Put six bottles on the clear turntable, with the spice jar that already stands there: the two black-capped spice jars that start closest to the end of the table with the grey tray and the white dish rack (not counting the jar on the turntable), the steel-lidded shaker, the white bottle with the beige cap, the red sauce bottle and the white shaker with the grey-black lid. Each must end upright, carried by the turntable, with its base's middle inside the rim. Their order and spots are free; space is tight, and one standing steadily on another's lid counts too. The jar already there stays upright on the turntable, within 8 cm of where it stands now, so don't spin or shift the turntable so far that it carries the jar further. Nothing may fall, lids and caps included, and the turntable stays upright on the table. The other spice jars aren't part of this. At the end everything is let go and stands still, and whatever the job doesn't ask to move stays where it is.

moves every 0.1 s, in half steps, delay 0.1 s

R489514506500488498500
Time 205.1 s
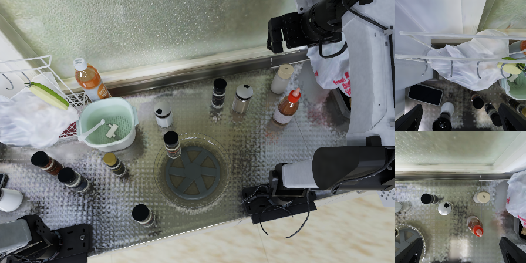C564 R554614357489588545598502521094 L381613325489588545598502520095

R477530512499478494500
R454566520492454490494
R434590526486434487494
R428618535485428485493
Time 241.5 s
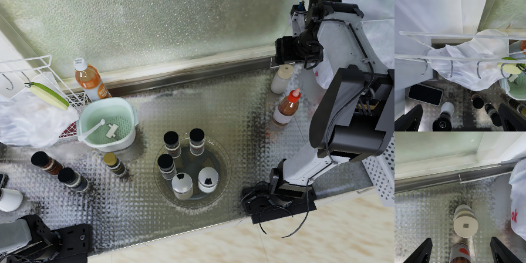C564 R569652377498592539600501503072 L381613325489589545598502520094

R504522509
R504508511
R504502511
R503502507
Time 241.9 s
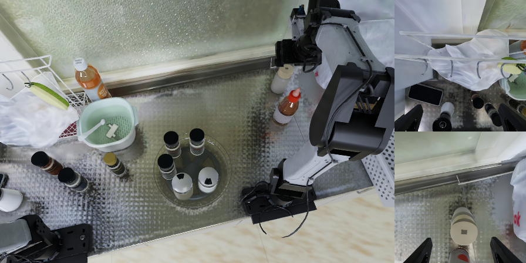C564 R569655378498592540600501502072 L381613325489589545598502520094

R503504505
R503504505
R502506502
R502506500
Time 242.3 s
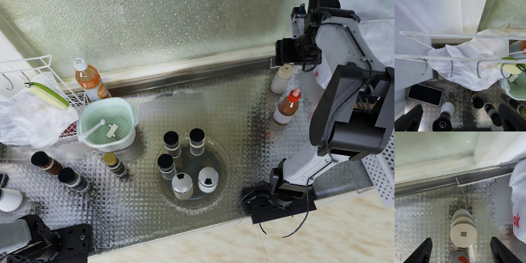C564 R569654379498591541600501501072 L381613325489589545598502520094

hold
hold
hold
R507518505502500498500
R514534513507498497500
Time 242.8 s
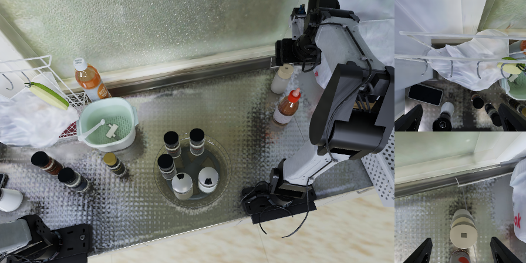C564 R569655379498591541600502500072 L381613325489589545598502520094

R512552510507498497500
R508560510504498499500
R503548507
R501536504502496498500
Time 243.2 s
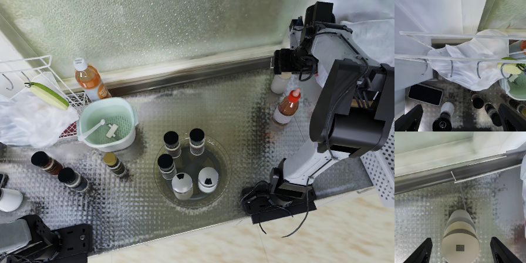C564 R571665378499592539600502499072 L381613325489589545598502520094

R502510509505496497460
R503492515507496497460
R504488513507496497460
R502490509505496497460
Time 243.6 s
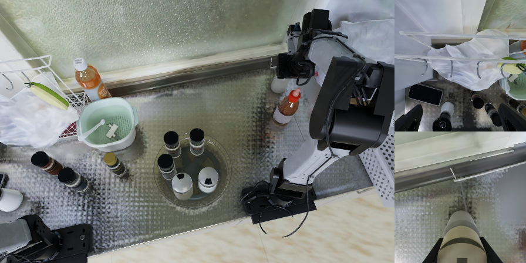C564 R571668378498592540600502499043 L381613325489589545598502520094

R502490509505498497460
R502490509505498497460
R498478487494498499490
R492466466485496501490
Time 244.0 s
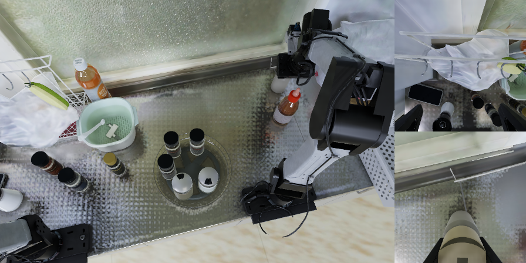C564 R571668378499592540600502499042 L381613325489589545598502520094

R479418449484496501490
R467370439487494502490
R446340422498490500490
R423336404502486498490
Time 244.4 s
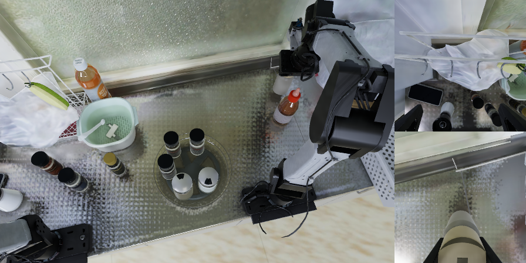C564 R569659373498594533600502499042 L381613325489589545598502520094

R402372373500482500490
R396404360496482499490
R396434352494484499490
R400448353496486497490
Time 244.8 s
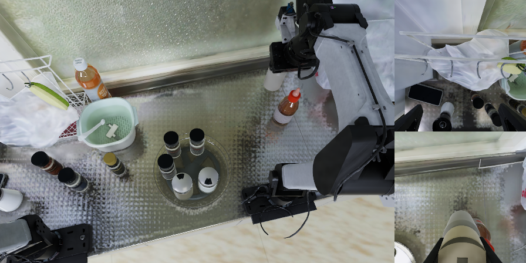C564 R553638358494592538599501512042 L381613325489589545598502520094

R403460355498488498490
R409468357498492498490
R412478363500492498490
R414480374502494498490
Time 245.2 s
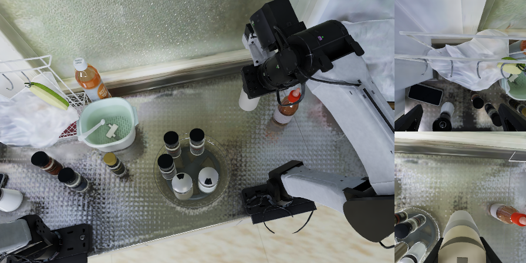C564 R533631336487592538595501530042 L381613325489589545598502520094

R414486386504496503490
R414486398507498507490
R444506430505500505490
R471522460506500501490
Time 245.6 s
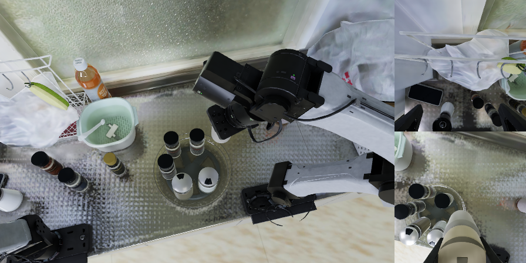C564 R515631314481592533588501547042 L381613325489589545598502520094

R500516492506508501490
R508506501506506501490
R505492505507504503490
R505490507507502503490
